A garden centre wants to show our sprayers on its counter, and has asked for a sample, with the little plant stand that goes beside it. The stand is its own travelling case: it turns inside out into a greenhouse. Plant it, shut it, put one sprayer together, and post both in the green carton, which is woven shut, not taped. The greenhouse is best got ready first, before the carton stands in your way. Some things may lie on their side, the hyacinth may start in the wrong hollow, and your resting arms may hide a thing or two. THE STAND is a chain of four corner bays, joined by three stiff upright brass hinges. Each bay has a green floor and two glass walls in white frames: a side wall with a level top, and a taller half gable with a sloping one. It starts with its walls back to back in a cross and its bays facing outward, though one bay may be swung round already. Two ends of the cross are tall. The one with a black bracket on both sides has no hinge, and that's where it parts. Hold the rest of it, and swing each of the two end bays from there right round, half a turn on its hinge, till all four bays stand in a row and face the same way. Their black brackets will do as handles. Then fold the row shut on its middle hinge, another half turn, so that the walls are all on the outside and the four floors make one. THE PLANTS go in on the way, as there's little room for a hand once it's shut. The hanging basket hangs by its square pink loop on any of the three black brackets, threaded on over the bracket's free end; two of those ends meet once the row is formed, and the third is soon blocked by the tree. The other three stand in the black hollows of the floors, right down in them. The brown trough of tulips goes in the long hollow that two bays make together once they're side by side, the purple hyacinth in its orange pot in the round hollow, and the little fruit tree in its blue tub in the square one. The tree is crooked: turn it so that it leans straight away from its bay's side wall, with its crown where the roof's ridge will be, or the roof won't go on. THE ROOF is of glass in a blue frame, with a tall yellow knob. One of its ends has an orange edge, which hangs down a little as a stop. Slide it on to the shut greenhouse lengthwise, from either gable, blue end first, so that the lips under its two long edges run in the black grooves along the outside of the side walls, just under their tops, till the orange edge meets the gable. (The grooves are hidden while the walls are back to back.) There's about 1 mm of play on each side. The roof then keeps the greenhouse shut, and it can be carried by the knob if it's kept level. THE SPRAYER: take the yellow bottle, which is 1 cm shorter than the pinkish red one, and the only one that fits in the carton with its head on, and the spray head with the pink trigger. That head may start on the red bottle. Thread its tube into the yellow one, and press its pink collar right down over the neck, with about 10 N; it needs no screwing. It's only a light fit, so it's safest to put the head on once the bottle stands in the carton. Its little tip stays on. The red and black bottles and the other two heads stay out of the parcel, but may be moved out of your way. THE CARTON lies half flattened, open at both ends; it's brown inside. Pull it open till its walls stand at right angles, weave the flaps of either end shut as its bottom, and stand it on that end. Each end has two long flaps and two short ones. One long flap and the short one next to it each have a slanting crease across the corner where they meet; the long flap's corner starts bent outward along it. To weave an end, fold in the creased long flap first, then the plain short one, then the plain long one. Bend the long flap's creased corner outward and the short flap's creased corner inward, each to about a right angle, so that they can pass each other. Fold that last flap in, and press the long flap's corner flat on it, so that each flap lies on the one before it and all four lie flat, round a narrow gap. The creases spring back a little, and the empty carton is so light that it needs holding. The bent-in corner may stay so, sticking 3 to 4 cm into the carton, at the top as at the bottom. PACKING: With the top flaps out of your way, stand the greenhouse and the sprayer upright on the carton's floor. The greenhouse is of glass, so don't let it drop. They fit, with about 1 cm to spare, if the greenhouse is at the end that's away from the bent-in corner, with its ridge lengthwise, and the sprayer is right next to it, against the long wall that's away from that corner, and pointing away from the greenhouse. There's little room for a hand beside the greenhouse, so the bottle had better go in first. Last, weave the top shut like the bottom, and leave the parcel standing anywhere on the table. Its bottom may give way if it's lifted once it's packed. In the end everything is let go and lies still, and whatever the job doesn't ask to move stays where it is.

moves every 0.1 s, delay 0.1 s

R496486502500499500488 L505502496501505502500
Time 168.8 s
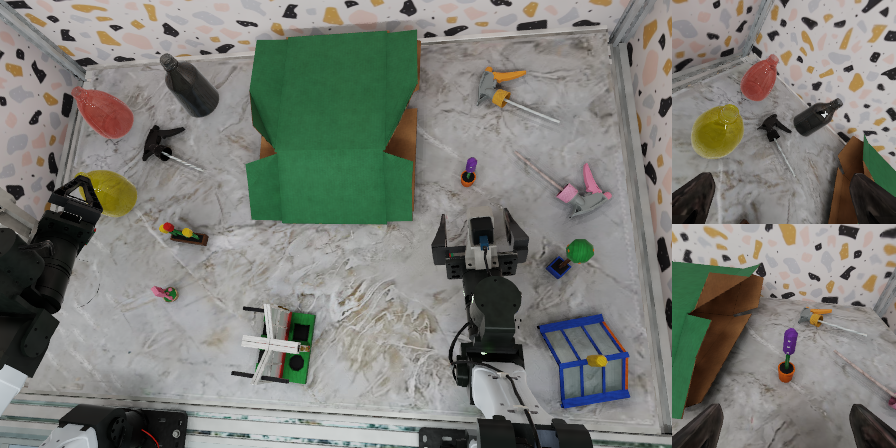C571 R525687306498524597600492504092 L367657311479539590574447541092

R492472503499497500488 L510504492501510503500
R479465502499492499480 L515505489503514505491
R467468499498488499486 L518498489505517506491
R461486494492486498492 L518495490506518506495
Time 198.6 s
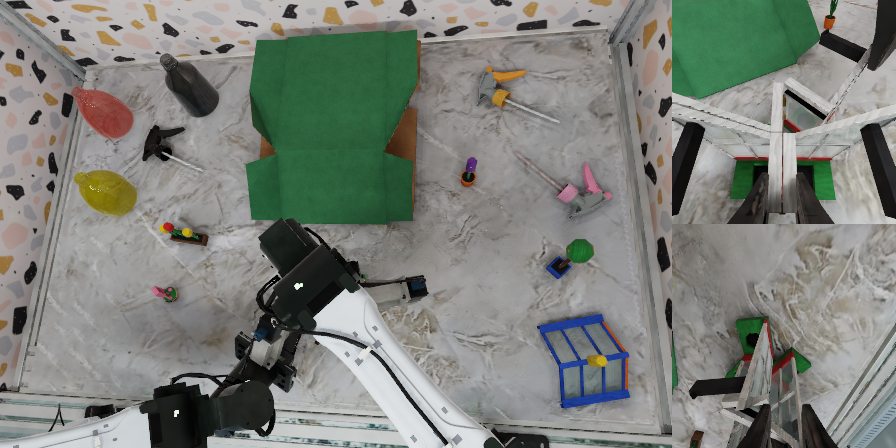C571 R476678268499600500521500402023 L454688265543553573586502449018

R489494507500495500500 L502498500
R489493507501495501500 L502498500
R492495508501495501500 L501498500
R495497508501494501500 L501498500
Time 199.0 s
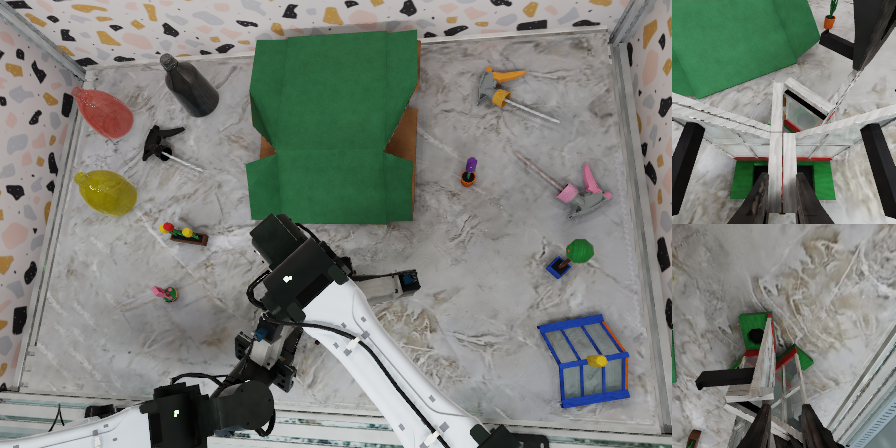C571 R474678269500600500524500403023 L454688265543553573586502449018

R495499510501494501500 L501498500
R494500511501494501500 L502498500
R494499511502495501500 L501498500
R495497509502496502500 L501498500
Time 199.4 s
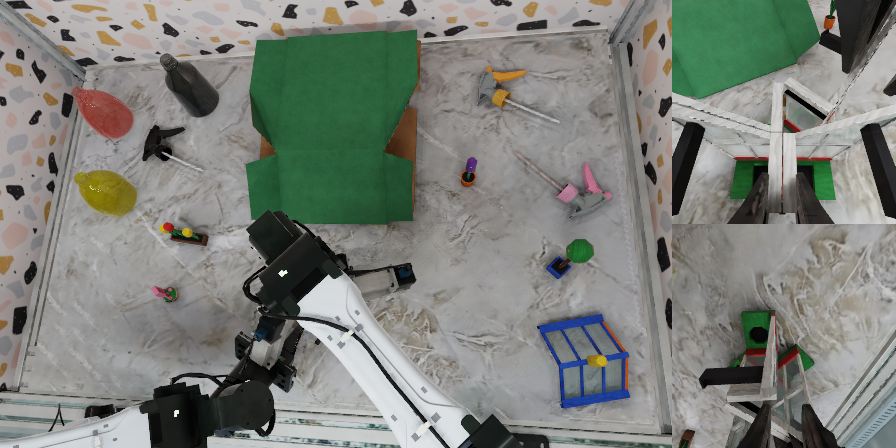C571 R473679270501600498529498404023 L454688265543553573586502449018

R496496508502497502500 L501498500
R497495508503498502500 L501498500
R496495507503498502500 L501498500
R496496507503499502500 L501498500
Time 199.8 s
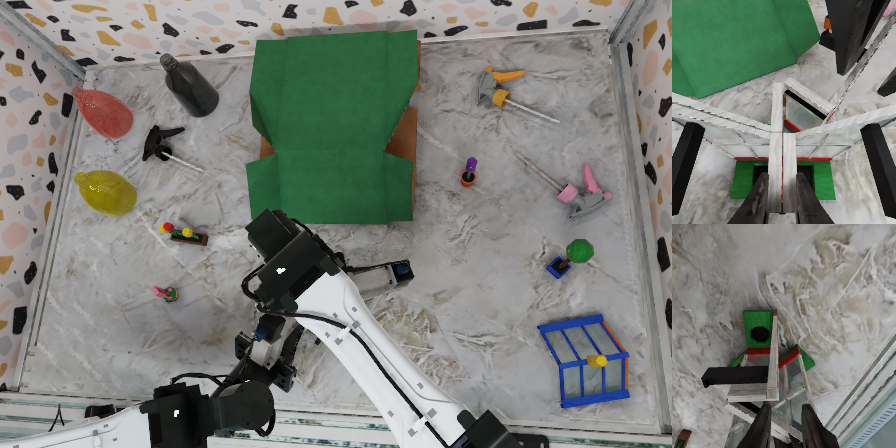C571 R472679270501600498531498405023 L454688265543553573586502449018

R497496507503499502500 L501498500
R497496508502499502500 L501498500
R497496508502499502500 L501498500
R497496507503499502500 L501498500
R497496507503499502500 L501498500
R497496507502499502500 L502499500
R497496507502499502500 L502499500
R497496507502499502500 L502499500
R497496507503499502500 L502499500
R497496507503499502500 L502498500
R497496507502499502500 L502499500
R497496507502499502500 L502499500
R497496507502499502500 L502499500
R497496507503499502500 L502499500
R497496507503499502500 L502498500
R497496506 L502499500
R497496506 L502499500
R497496506 L502499500
R497496506 L502499500
R497496506 L502498500
R497497506 L502498500
R499498505 L501499501
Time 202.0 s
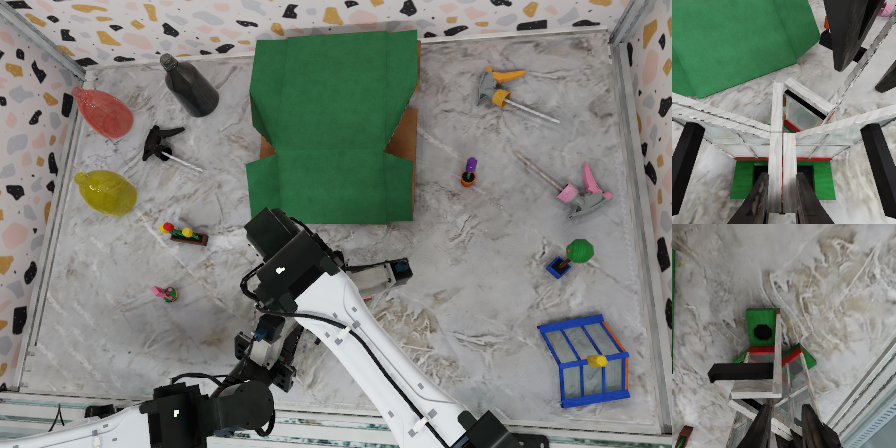C571 R472679271500600499531499405023 L454688265543553573586502449018

R500499503 L501499501
R500499503 L502499500
R501499502 L502499500
R501499502 L502499500
R501500502 L502499500
R501500502 L502499500
R501506502 L501499501
R501511502 L501499501
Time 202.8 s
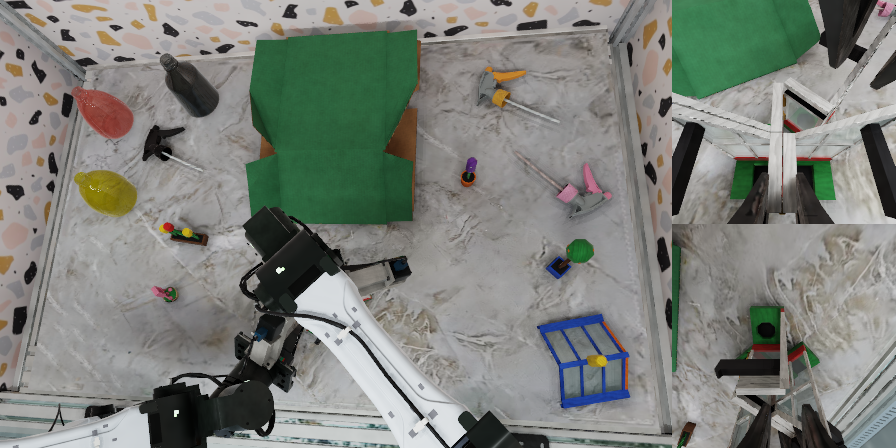C571 R471678272499600500531501405023 L454688265543553573586502449018

R502515502 L501499501
R503515500 L502499500
R503513501 L502499500
R503513501 L502499500
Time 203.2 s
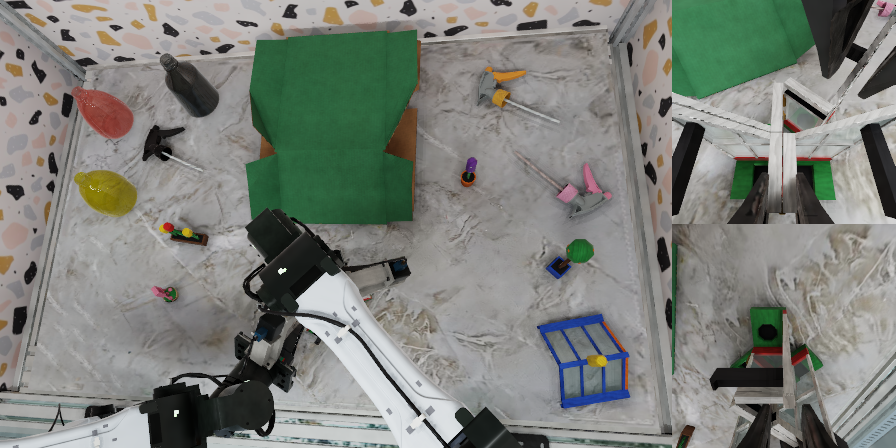C571 R471681272499600501532501405023 L454688265543553573586502449018

R503514500 L501499501
R504514500
R504514500 L501499501
R504511500 L502499500
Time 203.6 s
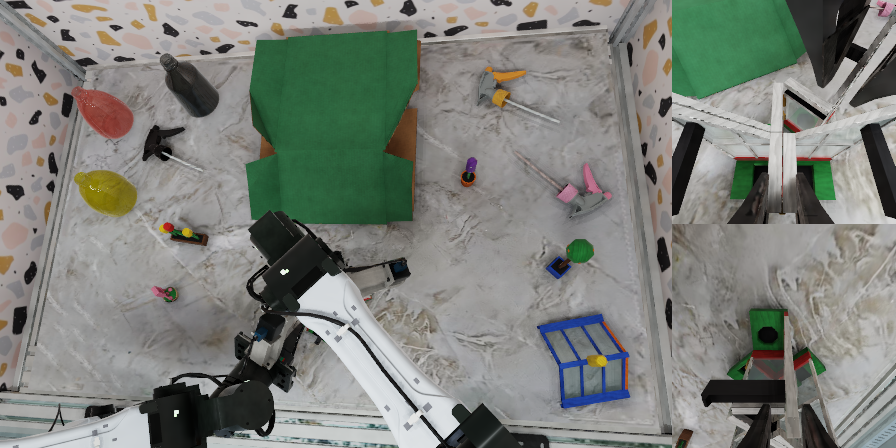C571 R471684272498600501532502405023 L454688265543553573586502449018

R504509500 L502499500
R504506500 L502499500
R504505499 L502499500
R505506499 L501499500
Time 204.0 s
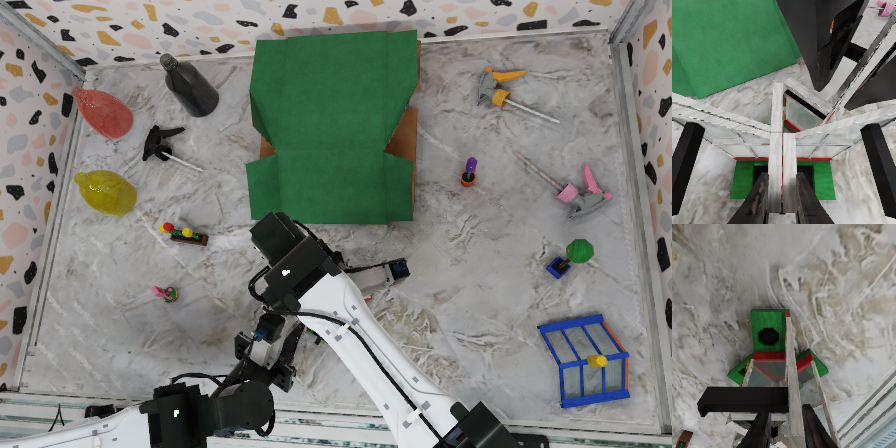C571 R471685273498600502532502405023 L454688265543553573586502449018

R505506499 L501499501
R505506499 L501499501
R505506498 L502499500
R505506498 L502499500
R505506498 L502499500
R506506498 L501499500
R505506498 L501499501
R505504499 L501499501
R504503500 L502499500
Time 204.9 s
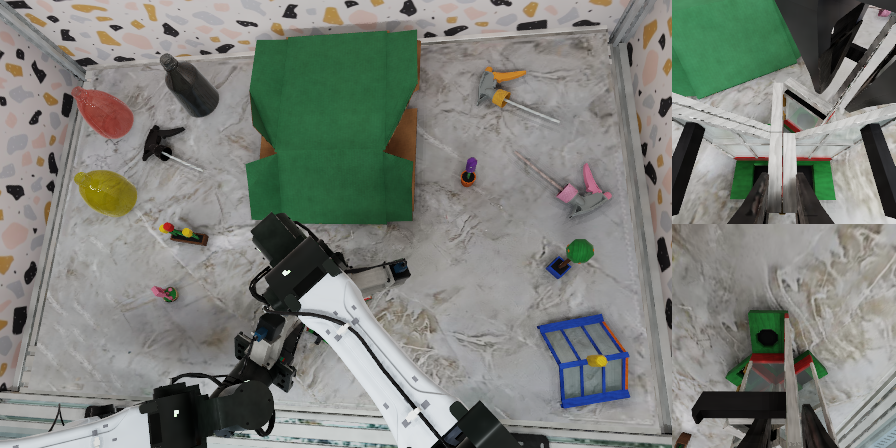C571 R471685272498600501532502405023 L454688265543553573586502449018

R504503500 L502499500
R504503500 L502499500
R504503500 L501499500
R504503500 L501499501
R503503499
R502502499 L502499500
L502499500
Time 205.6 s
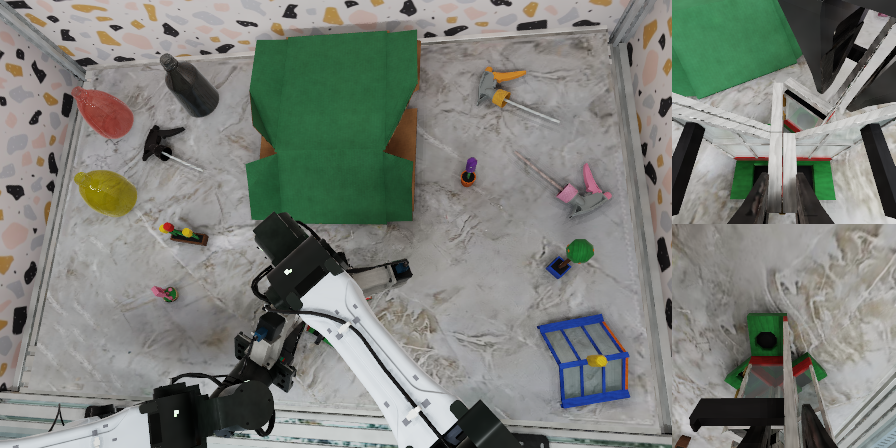C571 R472686272499600501531501405023 L454688265543553573586502449018

L502499500
L501499501
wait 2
R501501499499501499477
R501501499499501500477
R501501499499501500492
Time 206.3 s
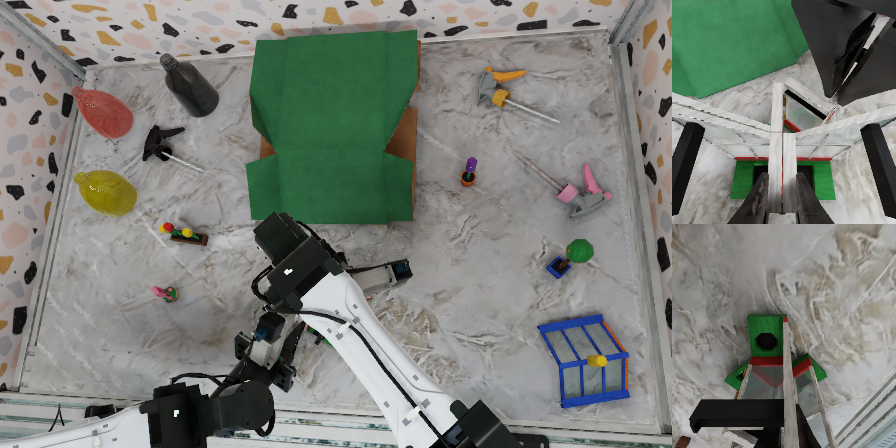C571 R472686272499600501531501405005 L454688265543553573586502449018

L502499500
L502499500
L501499500
R502496499499497500497 L501494500500504500490
R504492499499494500497 L500490499500507500490
R507492498500487500497 L497490498501513500490
R508492497500481499497 L495490496501519500490
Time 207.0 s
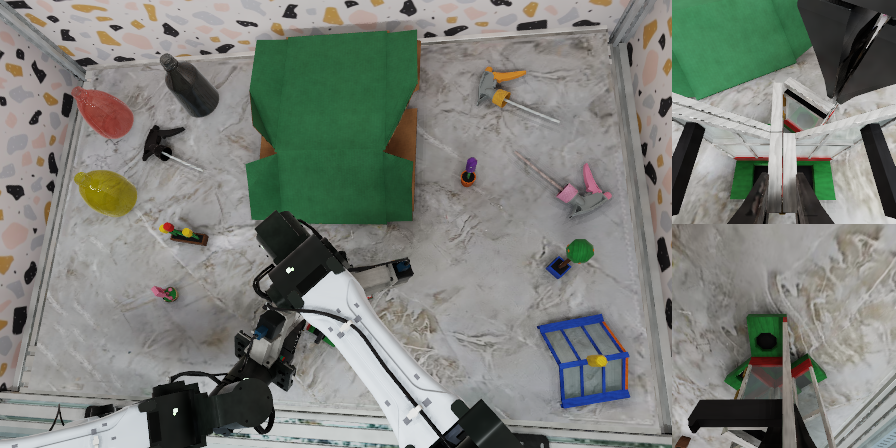C571 R472686273499600501533501405005 L454688265544554572585502447018

R510493496500476499497 L494492495501523499490
R512493496501474498497 L495493495502526498490
R513494495501473498497 L497494494502527498490
R513494494501472498497 L498494493502528497490
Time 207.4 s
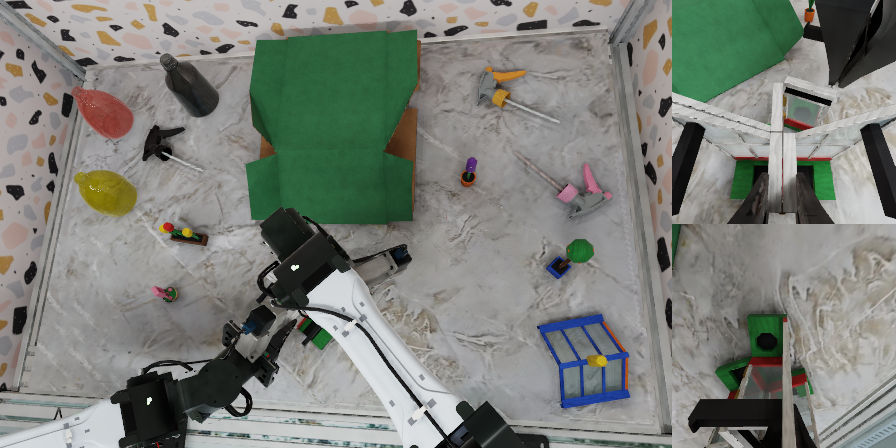C571 R473686273497600500553502415005 L450687266557555561572503431018

R512494494501471497497 L499494493501528497490
R511494494501470497497 L499495493501529497490
R509494493501470497497 L499495492501529497490
R508495492501469497497 L499496491501530496490
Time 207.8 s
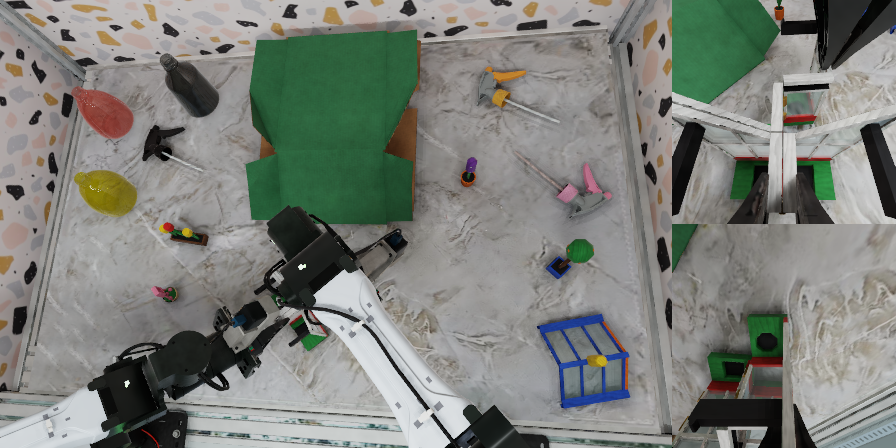C571 R475685273497600500568503427005 L448687267567556549557503418018

R507495492501469497497 L498496490500530496490
R504494491500468497497 L498496489500530496490
R502494491500468497497 L498495489500530496490
R501494491500469498497 L499495491499530496490
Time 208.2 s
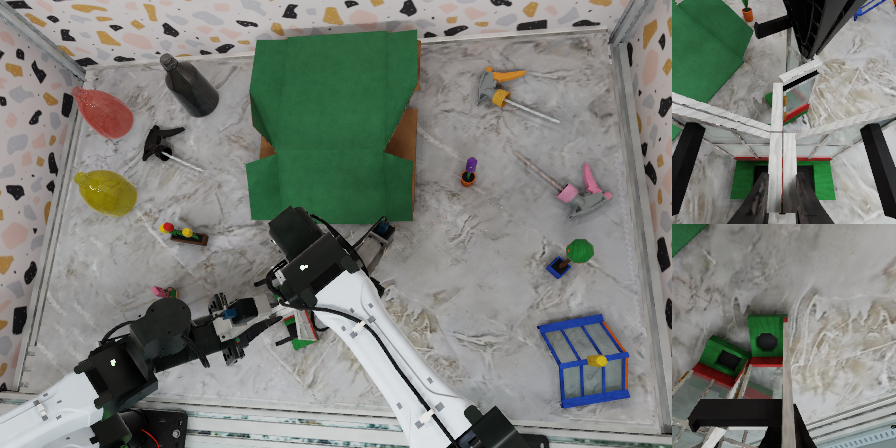C571 R475686273498600501587503450005 L445687268578556530534503406018

R499493491500469498497 L500494492499530496490
R497493491499469498497 L499494492498531496490
R494493491499468498497 L498494491498530496490
R492493491499468498497 L498494491497529496490
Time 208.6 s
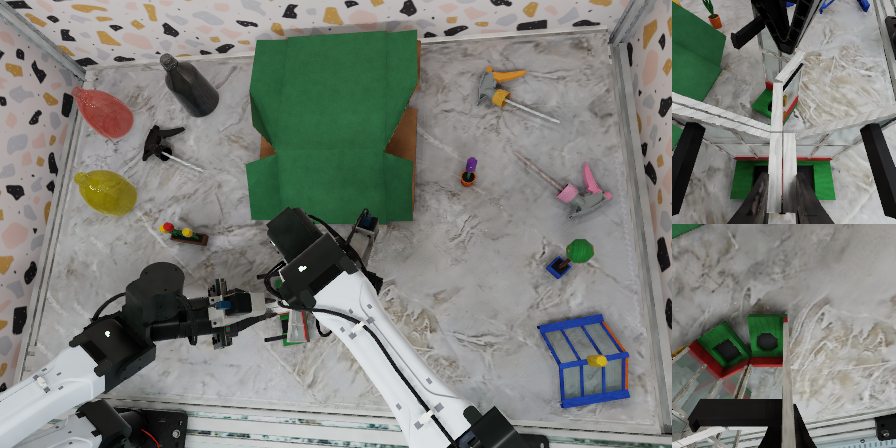C571 R475686273498600502595503468005 L444687270582556514514504401018

R491497489498472498497 L498498488496524496490
R492501487497477498497 L499502485495520496490
R492503487497481498497 L499503483495516496490
R493502488497486499497 L500502484495512496490
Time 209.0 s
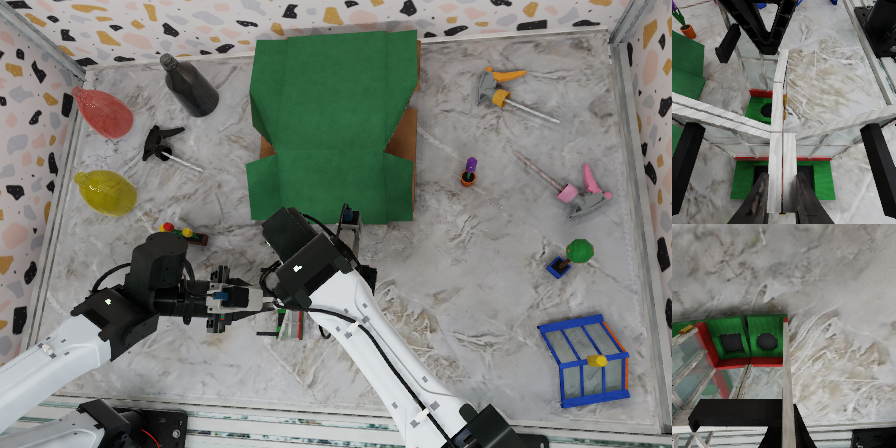C571 R473686274499600503599502489005 L443687271583556499495505400018

R495500488497490499497 L500500485495509496490
R495500488497493499497 L501499485495508496490
R495500488497493500497 L501499485495507496490
R495500488497493500497 L501499485495507496490
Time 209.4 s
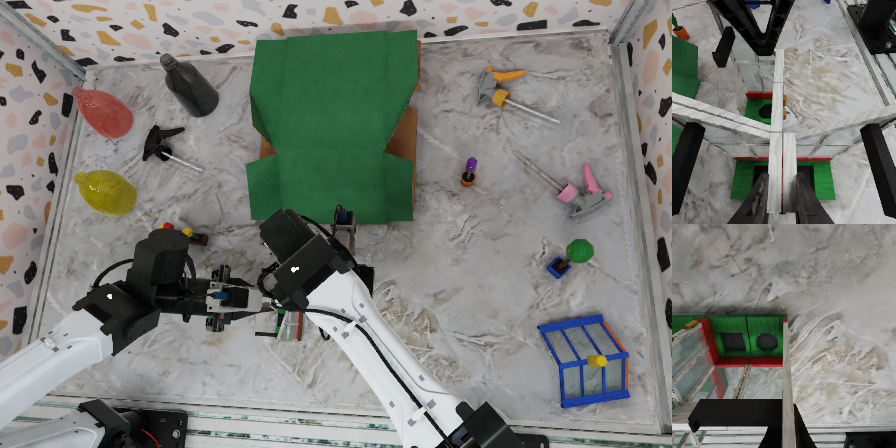C571 R473686274499600503600501493005 L443688271583556497493505400018

R496500488497494500497 L501499485495507496490
R496500488497494500497 L501499485495507496490
R496500488497494499497 L501499485495507496490
R495500488497494499497 L501499485495507496490
R496500489497494500497 L501499485495507496490
R496500489497494500497 L501499486495506497490
R496500489497494500497 L502499486495506497490
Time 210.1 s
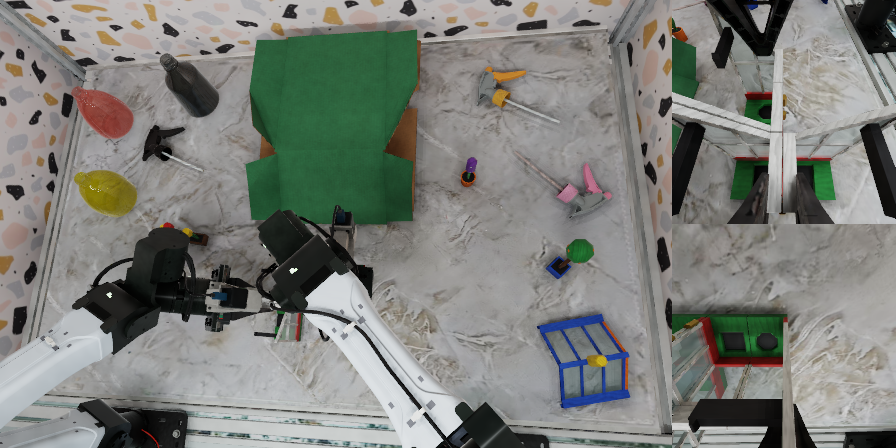C571 R473686273499600503600501493005 L443688271583555496492505400018

R496500489497494500497 L502499486495505497490
R496500490497495500497 L502499487495505497490
R496500490497495500497 L502499487495505497490
R496500490497495500497 L502499487495505497490
R496500490497495500497 L502499487495504497490
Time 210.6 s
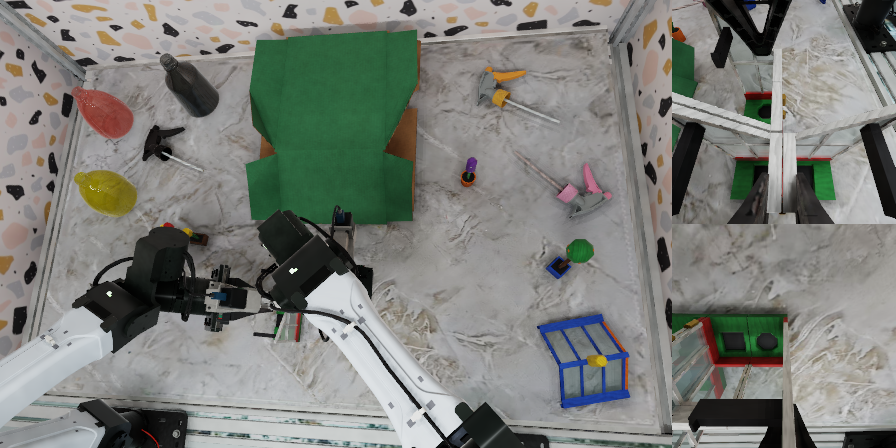C571 R473686273499600503600501493005 L443688271583555495491505401018

R496500490497495500497 L502499487495504497490
R497500490497495500497 L502499487495504497490
R497500491497495499497 L502499487495504497490
R497500491497495499497 L502499487495504497490
R497500491497495499497 L502499487495504497490
R497500493498495500497 L503499489496503497490
R497499495499496500497 L503498493497502497490
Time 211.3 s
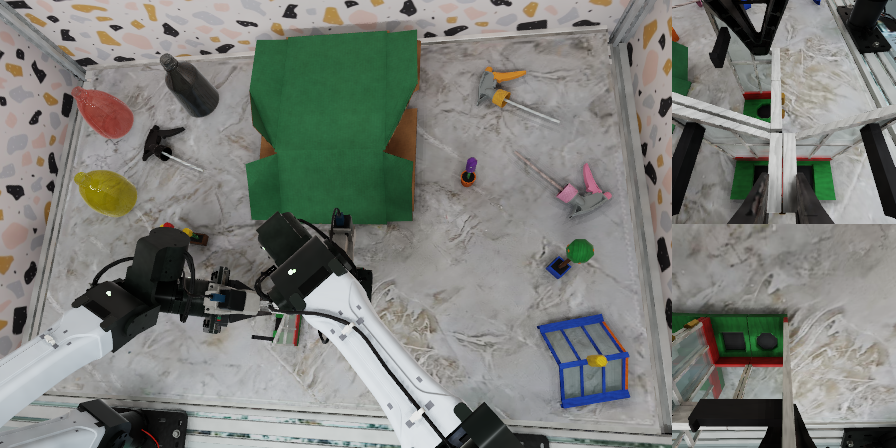C571 R473686272500600501600500495005 L442688269583555492489502401018

R496499497500496501497 L503498496498501498490
R496499499500497501497 L502498497
R496499499500497501497 L503498498
R496499499500497501497 L503498498
R496499499500497501497 L503498498498500498515
R496499499500497501497 L503498498498500498515
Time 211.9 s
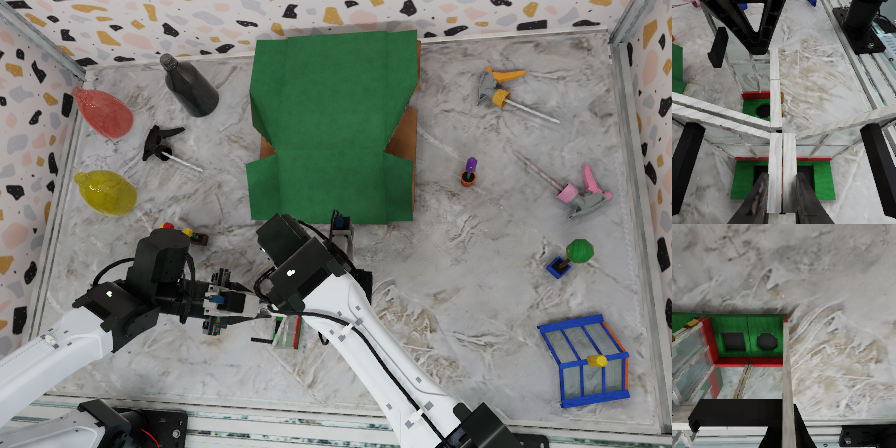C571 R473686271500600500600500495005 L442688269583554491488502401018

R497499500501497501497 L502498498498500498513
R498498502 L500502498497499501500
R499498502 L498504499497497503500
R499498502 L498506500497497503500
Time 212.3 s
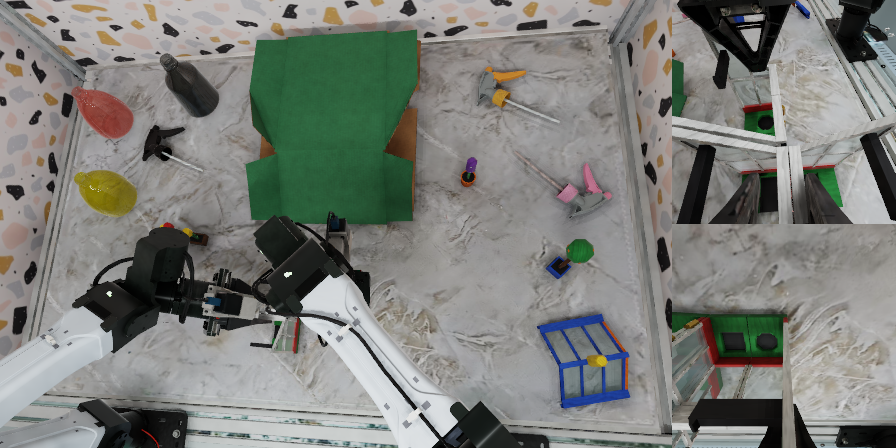C571 R472686270500600499600500499005 L444686268586550489485504401032

R499498502 L484498501496496504500
R499498502 L471489502496496504500
R499498502 L463477493495490505500
R500498502 L462468483495484505500
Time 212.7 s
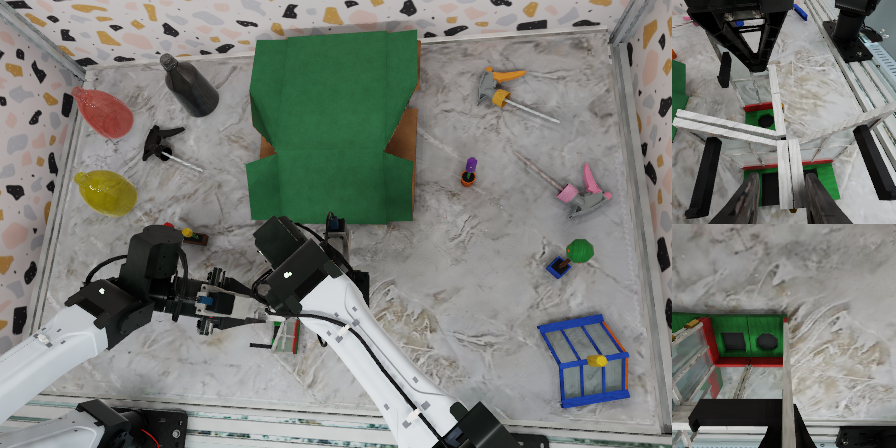C571 R472686270500600499600500500005 L440683269586550490486505401032

R500498502 L472474470492479506500
R500498503 L479490468486474508500
R500498503 L484509474480468509496
R500498503 L488516482479465510495
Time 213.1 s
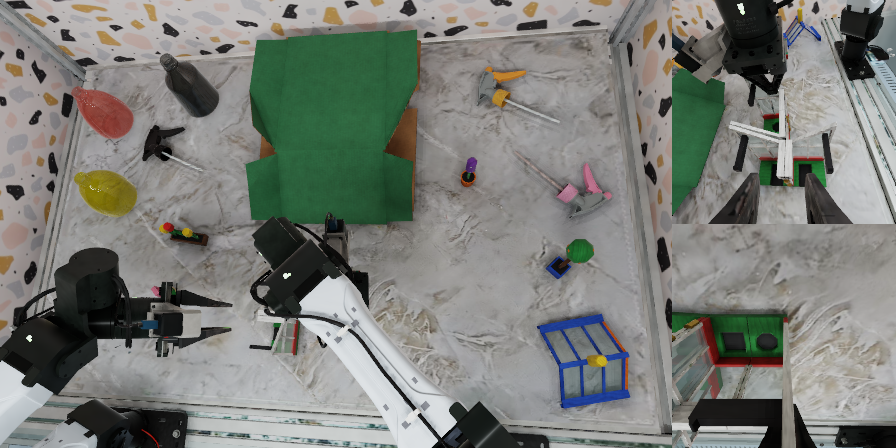C571 R472686270500600499600500500005 L433667261588546507501512401031

R500498503 L490517489480462509500
R500498503 L490514496483459508500
R500498503 L490515501484456507500
R500498503 L488516505486454507500
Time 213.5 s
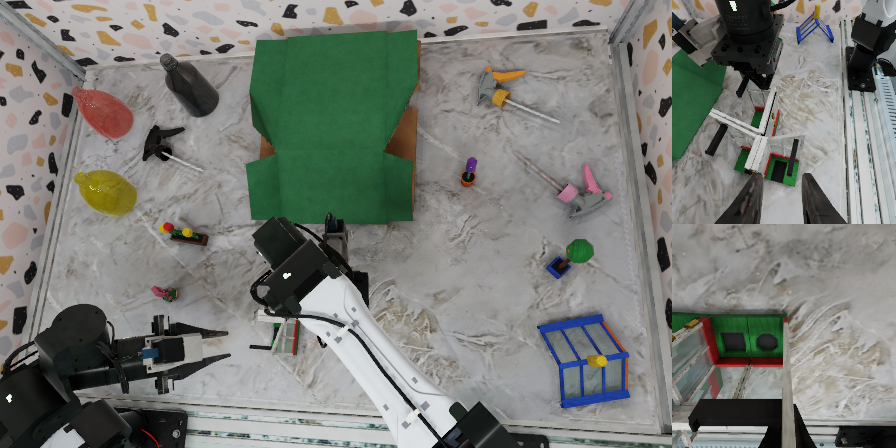C571 R472686270500600499600500500005 L435665253584551521522504403028

R500498503 L487517509487453506500
R500498503 L485518511489451506500
R500498503 L484515513491451506500
R500498502 L485510515493450505500
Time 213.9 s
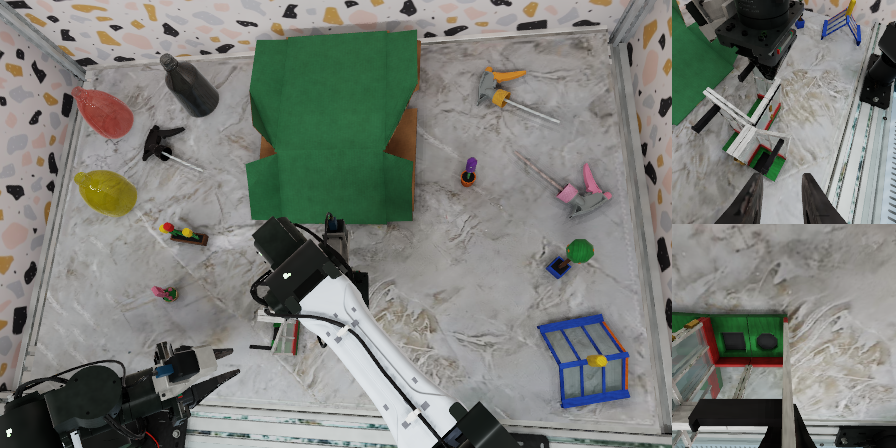C571 R472686270500600499600500500005 L437667248575556535543498410028

R499498502 L486504518496450504495
R499498502 L486503517498450503495
R499498502 L485502516500451502500
R499498502 L485501515501452502500
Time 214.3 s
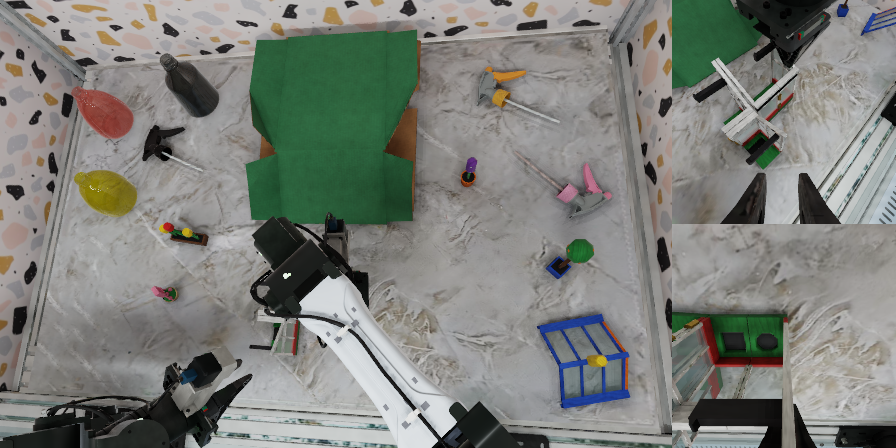C571 R472686270500600499600500500005 L440670245554566552572496431023

R499498502 L487498515503453501500
R499498502 L488499513504455502500
R499498502 L490501513506458502500
R499498502 L490501514507462503500
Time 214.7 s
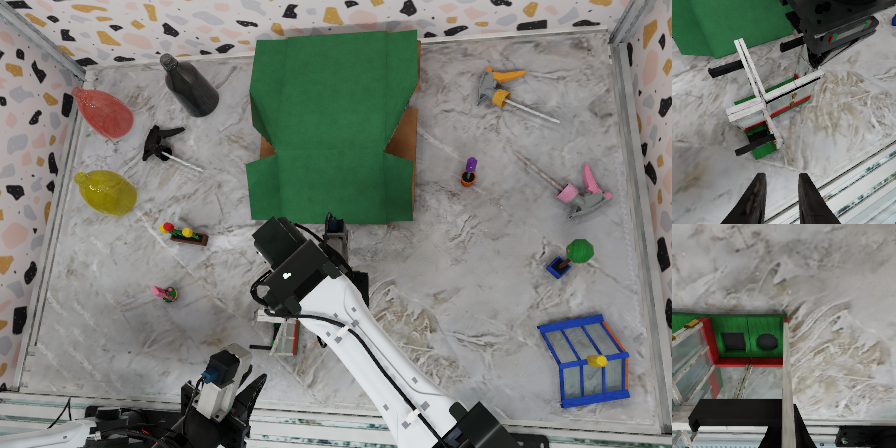C571 R472686270500600499600500500005 L445671245532571563591496459023

R499498502 L487499515508468503500
R499498502 L486497515509475502500
R499498501 L485496515510482503500
L487496515511486503500
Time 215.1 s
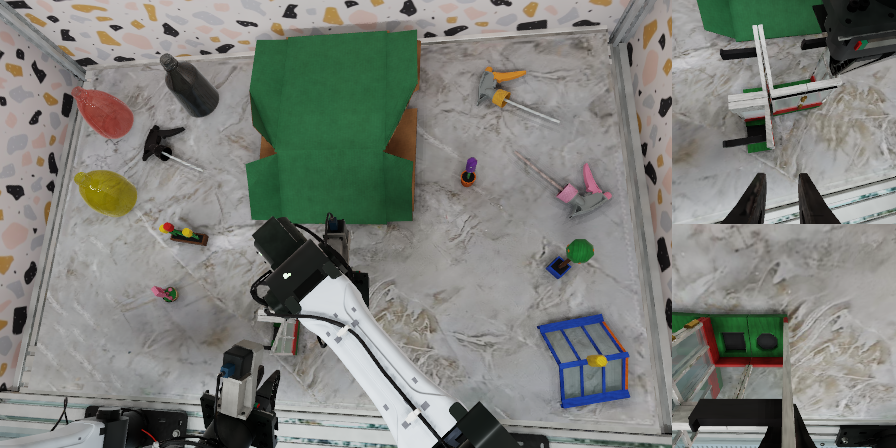C571 R472686270500600499600500499005 L447673245519572566597496477023

L489496516511488504500
L491496516511489504500
L492495516511489505500
L490495516511490505500
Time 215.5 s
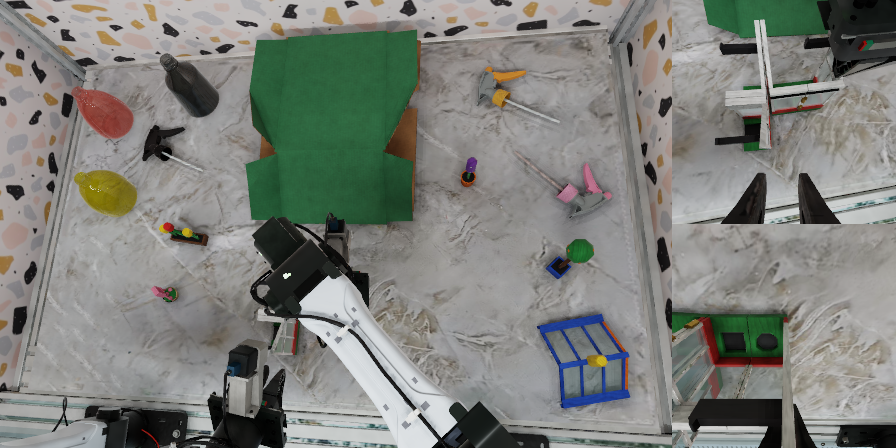C571 R472686270500600499600500499005 L450674245515573567598495483023

L486494516511491505500
L483493515511492505500
L483492515511492505500
L483492515512493505500
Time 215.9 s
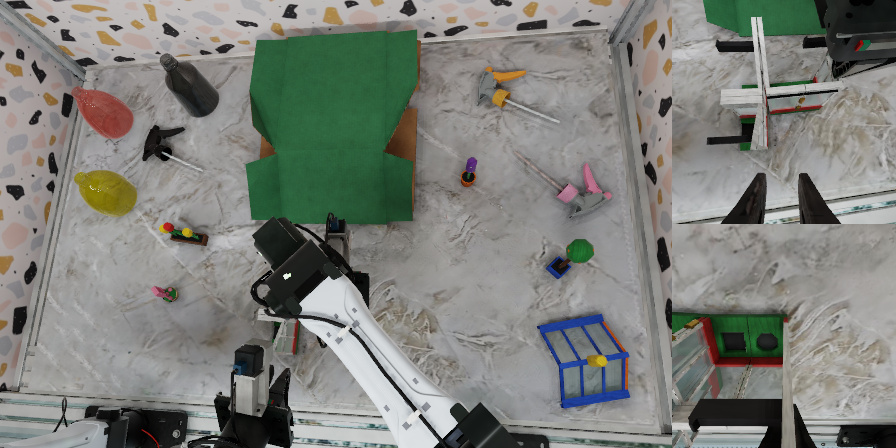C571 R472686270500600500600500499005 L451675246514573567599495485023

L483493515512493505500
L483493514512493505500
L483493514511493505500
L483494514511493505500
L483494514511493505500
L483494514511493505500
L483493514511493505500
L483494514511493505500
L483494514511494505500
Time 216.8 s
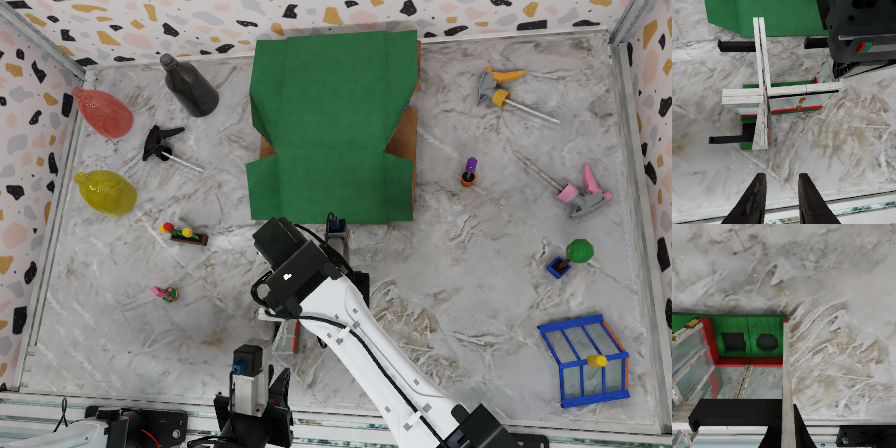C571 R472686270500600500600500499005 L451674246514573567599495485023

L483494514511494505500
L483494514511493505500
L483494514511494505500
L483494514511494505500
L483493514511494505500
L483494514511493505500
L483494514511494505500
L483494514511494505500
L483494514511494505500
L483494514511494505500
L483494514511494505500
L484494513511494505500
L486495511509495505500
L490496509508497504500
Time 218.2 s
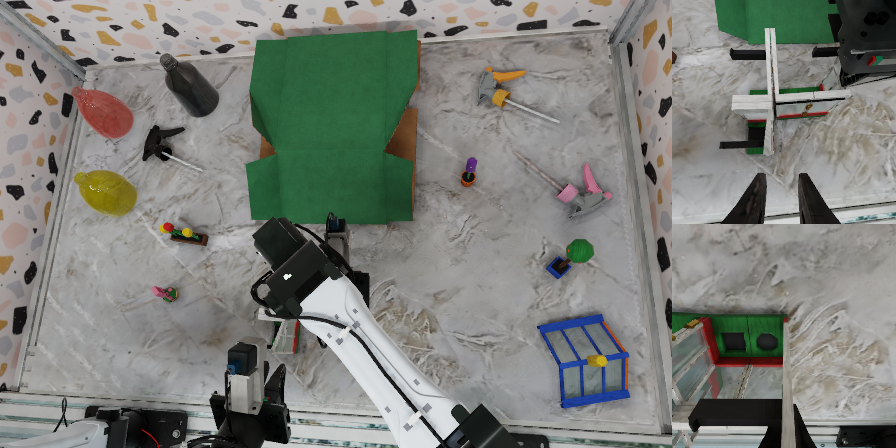C571 R472686270500600500600500499005 L448673247510570571599497489023

L493497508507498503500
L494498507506498503500
L495498507506498503500
L495498506505498503500
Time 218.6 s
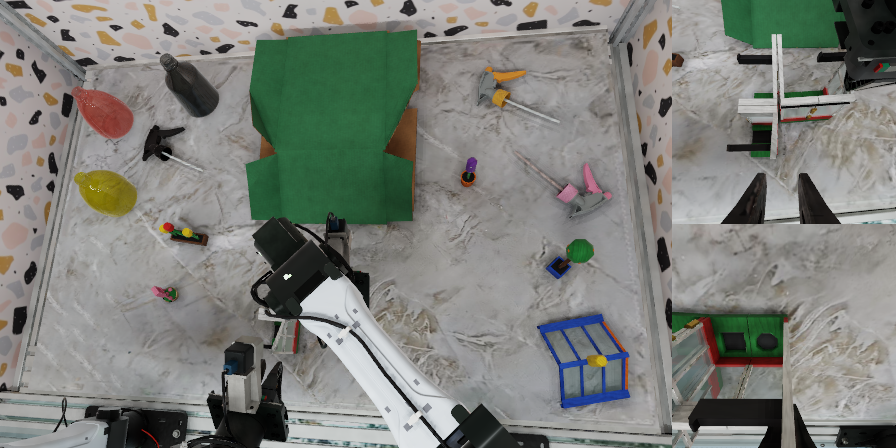C571 R472686270500600500600500499005 L448673248509569571599497489023

L495498506505498503500
L495498506505499503500
L496497506505499502500
L496497506505499502500
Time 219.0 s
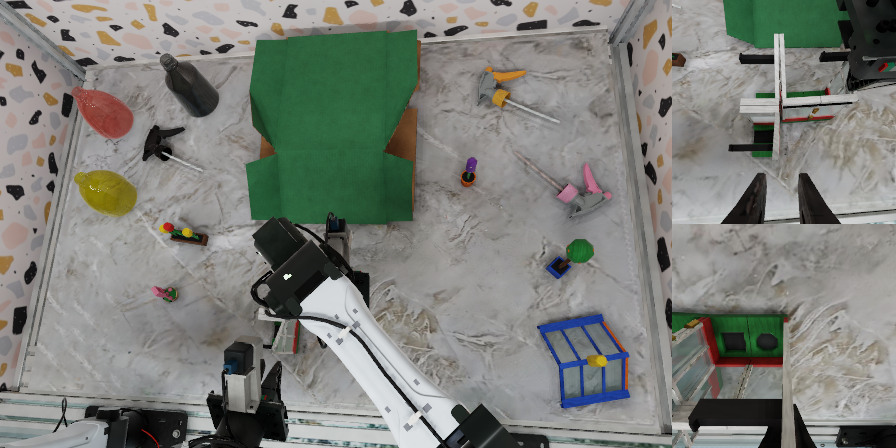C571 R472686270500600500600500499005 L447673248509569571599498490023

L496497506505499502500
L496497506505499502500
L496497506505499502500
L497498505505499502500
L497499503504499502500
L498500502502500502500
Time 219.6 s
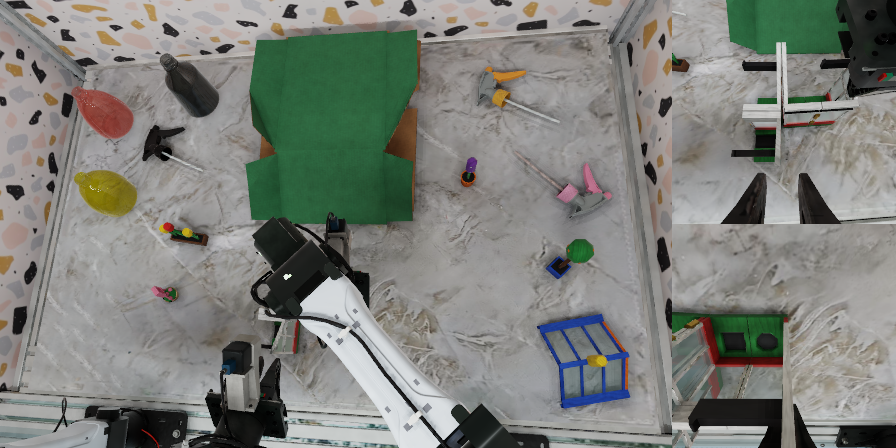C571 R472686270500600500600500499005 L447672249508567574600499491023

L498501501
hold
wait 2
L499505504
L500509508
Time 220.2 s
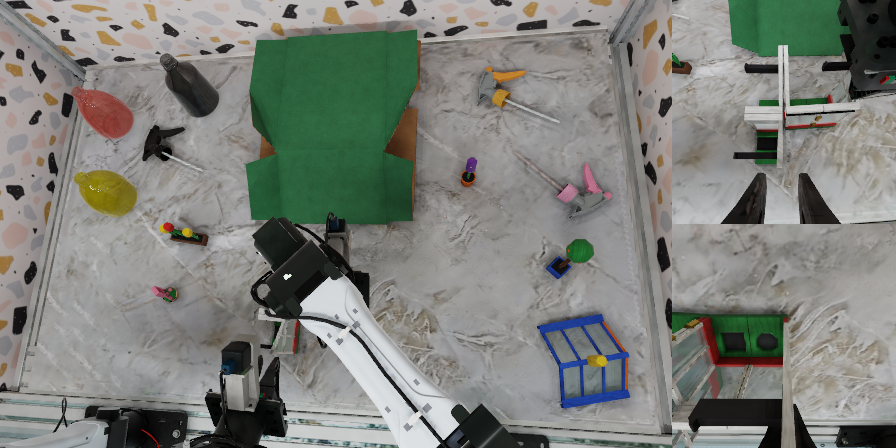C571 R472686270500600500600500499005 L447673250507567574600500491023

L501510510
L504507507
L506506505
L507505505500501499500
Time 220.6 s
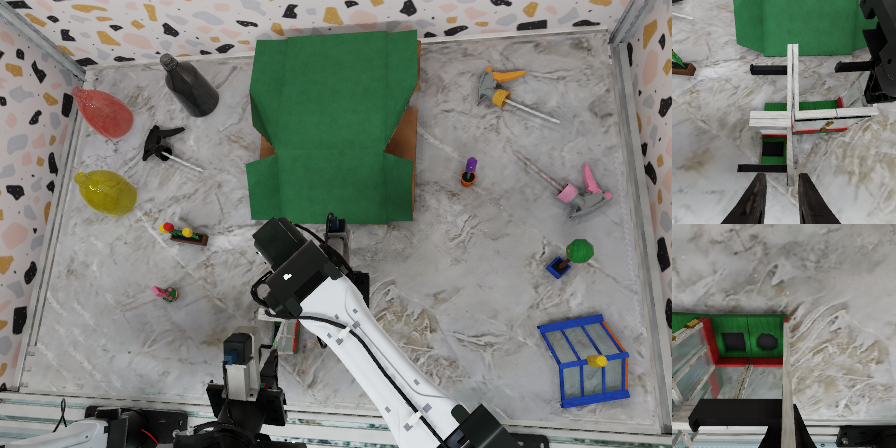C571 R472686270500600500600500499005 L445676252505566575600502492023

L506506506
L506506506
L506507505
L506505503
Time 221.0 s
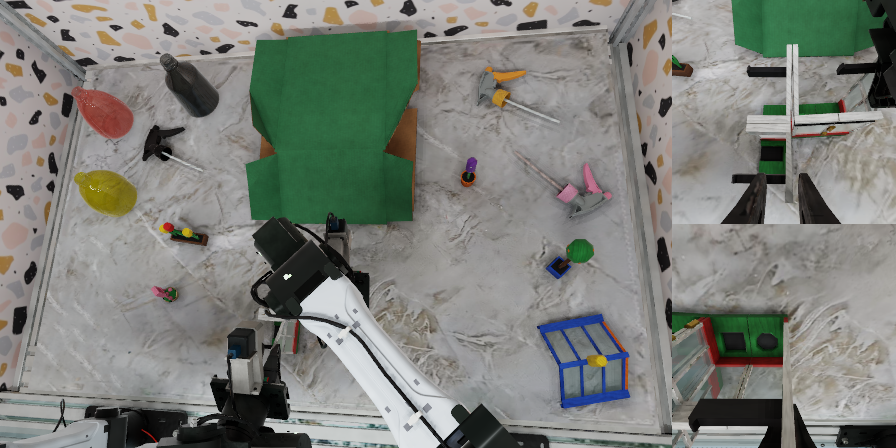C571 R472686270500600500600500499005 L446677254504566575600502492023

L506503501
L505501500
L505501500
L504501499
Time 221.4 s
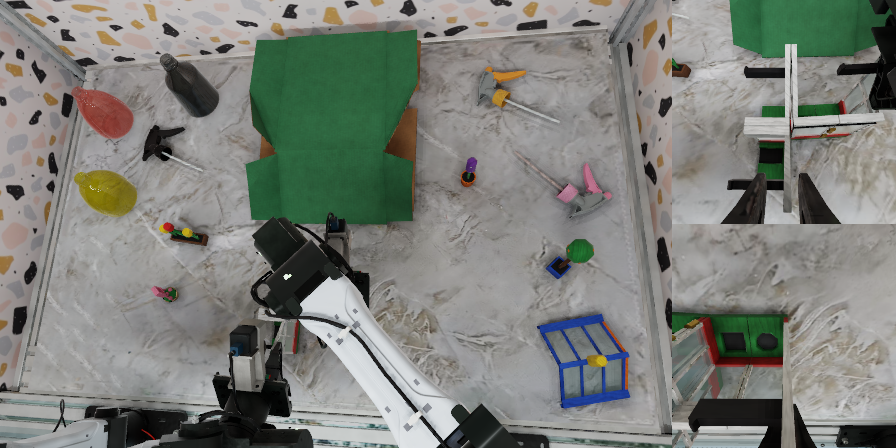C571 R472686270500600500600500499005 L446678255505566575600502492023

L504501499
L504501499
L504501499
L504501499
L504501499
L503501499
L502501499
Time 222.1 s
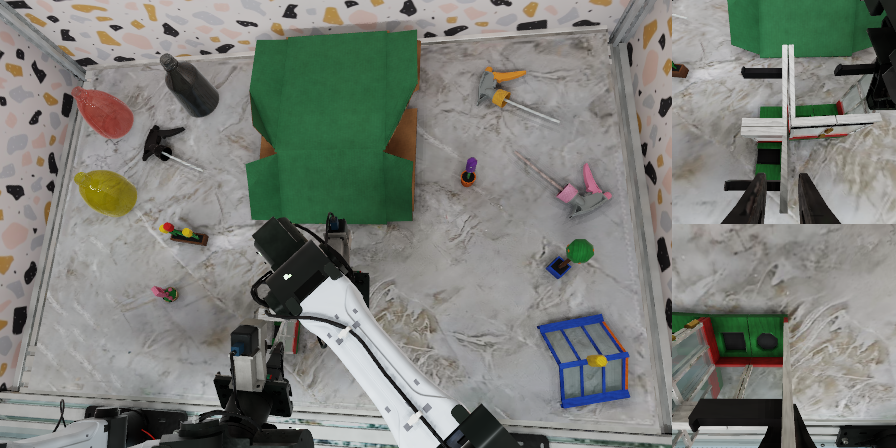C571 R472686270500600500600500499005 L447678255505566575600501492023

hold
hold
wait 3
L500501499500500500477
L500501499500500500477
